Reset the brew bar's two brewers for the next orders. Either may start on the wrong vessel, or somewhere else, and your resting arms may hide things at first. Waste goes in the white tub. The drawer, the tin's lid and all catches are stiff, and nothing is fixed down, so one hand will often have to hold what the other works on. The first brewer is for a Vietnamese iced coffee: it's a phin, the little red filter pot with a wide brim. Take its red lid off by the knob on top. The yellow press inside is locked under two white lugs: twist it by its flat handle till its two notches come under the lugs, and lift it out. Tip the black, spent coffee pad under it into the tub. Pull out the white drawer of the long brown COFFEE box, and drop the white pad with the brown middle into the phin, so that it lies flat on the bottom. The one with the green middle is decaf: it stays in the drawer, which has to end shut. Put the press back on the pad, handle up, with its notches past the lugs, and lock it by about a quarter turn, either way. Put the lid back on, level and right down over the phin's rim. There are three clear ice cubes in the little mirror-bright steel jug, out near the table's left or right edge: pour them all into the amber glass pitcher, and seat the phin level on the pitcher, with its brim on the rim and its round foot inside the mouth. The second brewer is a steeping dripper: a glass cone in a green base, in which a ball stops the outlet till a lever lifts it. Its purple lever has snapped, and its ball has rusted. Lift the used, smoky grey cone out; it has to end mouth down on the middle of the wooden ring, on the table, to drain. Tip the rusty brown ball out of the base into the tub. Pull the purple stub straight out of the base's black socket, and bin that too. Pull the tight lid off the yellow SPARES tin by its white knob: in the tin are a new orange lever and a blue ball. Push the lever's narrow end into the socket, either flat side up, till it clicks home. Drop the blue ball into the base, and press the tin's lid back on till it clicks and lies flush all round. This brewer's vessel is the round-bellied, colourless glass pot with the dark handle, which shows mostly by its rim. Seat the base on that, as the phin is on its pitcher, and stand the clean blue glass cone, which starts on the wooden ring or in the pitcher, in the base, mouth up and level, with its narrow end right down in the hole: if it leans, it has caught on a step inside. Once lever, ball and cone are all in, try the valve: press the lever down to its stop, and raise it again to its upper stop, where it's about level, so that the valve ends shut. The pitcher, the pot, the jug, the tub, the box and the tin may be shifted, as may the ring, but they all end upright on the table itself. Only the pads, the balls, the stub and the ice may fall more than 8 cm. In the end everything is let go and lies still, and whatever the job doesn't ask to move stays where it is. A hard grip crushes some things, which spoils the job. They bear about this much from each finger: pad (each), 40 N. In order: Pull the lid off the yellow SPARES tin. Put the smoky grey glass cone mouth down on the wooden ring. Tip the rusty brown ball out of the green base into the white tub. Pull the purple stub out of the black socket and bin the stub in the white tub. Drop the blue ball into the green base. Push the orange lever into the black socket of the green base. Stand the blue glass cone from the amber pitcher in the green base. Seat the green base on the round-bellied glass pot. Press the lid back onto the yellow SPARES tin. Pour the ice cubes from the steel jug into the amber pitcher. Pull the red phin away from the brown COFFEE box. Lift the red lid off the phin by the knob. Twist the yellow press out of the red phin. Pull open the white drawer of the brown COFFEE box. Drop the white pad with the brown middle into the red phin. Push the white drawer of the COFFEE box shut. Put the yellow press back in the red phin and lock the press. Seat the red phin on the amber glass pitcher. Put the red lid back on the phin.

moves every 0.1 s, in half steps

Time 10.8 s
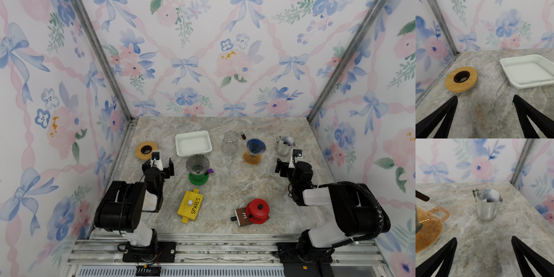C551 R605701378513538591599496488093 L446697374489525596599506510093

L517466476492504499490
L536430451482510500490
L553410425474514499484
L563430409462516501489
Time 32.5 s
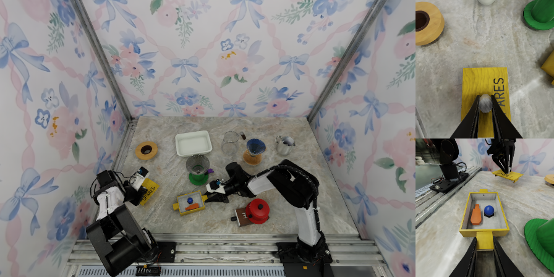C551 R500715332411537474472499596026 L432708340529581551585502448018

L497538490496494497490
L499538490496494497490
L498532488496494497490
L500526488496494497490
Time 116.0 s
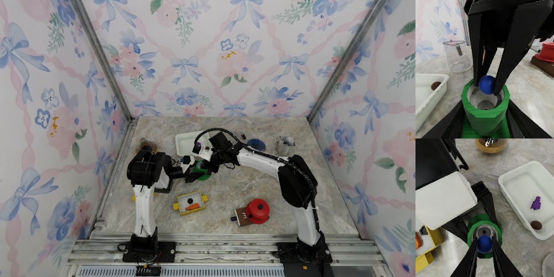C551 R497701369441579518528499596024 L499708369596508526526500403058

R488486504501496508490
R489486506503498508514
R491488505503498506510
R495490505503500504509
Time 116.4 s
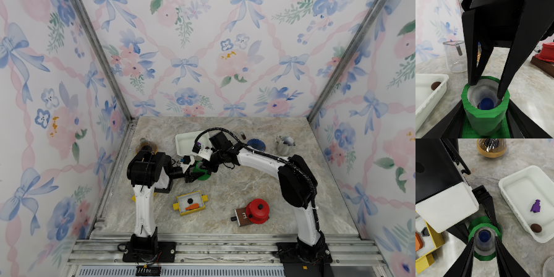C551 R496700369439577518527500596034 L499708369596508525526500403058

R496494503
R498496502
R498496502
hold
hold
R500496502
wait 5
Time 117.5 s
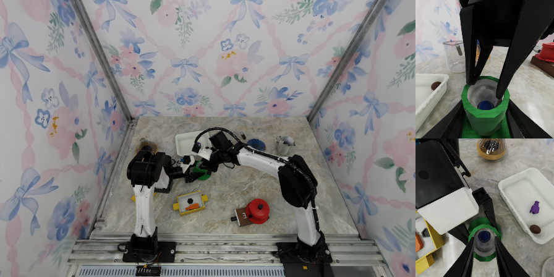C551 R496700369438576518527499596034 L499708369596508525526500403058

hold
R500474500
R502450500
R516448472497490492500
R537462441492482485500
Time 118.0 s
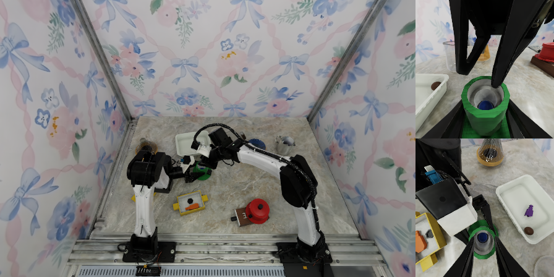C551 R496695370438577517526499597034 L499708369596508525526500403058

R547476425489478481500
R549472409489472481500
R547474397487466481500
R540482406488470483500
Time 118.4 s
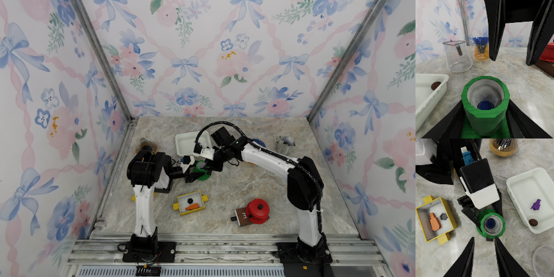C551 R501692362444582509516500599034 L499708369596508525526500403058

R528500393485466480500
R521514384483462476500
R518512403485468480500
R505514402485468480500
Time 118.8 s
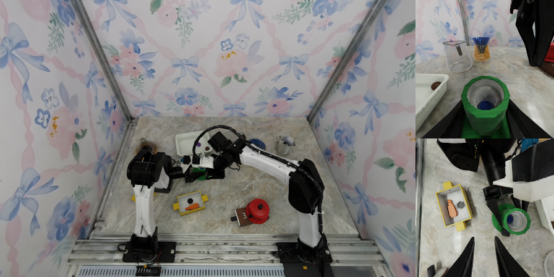C551 R503694350451587497502504600034 L499708369596508525526500403058

R496518406485466478500
R492514422487472481500
R484534421485470480500
R486552423483472476500
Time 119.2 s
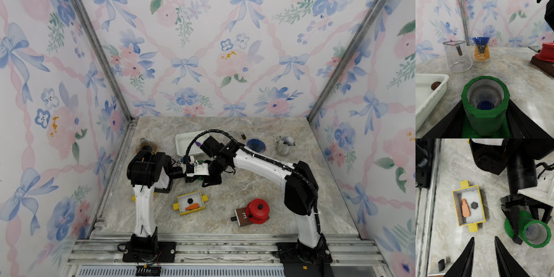C551 R498695341457590489489507599034 L499708369596508525526500403058

R482554428484474474500
R483550432485476476500
R490540441487480479500
R498534452489484481500
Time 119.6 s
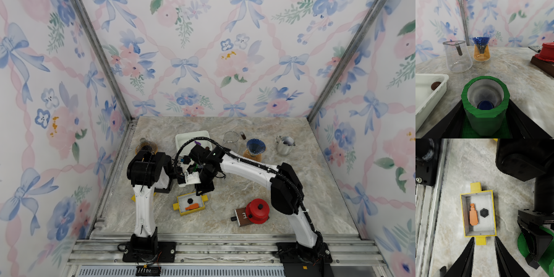C551 R492701334465592481479512597034 L499708369596508525526500403058

R505530459492486483500
R507528461492488483500
R507526463492490483500
R508526467492490485500
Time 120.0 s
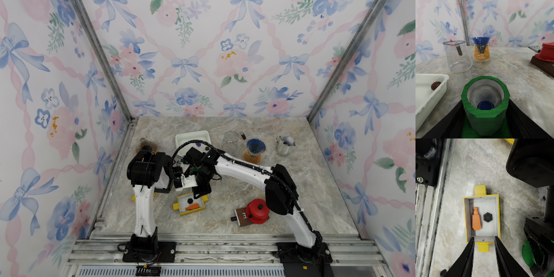C551 R489703332468592478475514596034 L499708369596508525526500403058

R510526468492490485500
R512526468492490485500
R512524468492490485500
R512520470494492487500
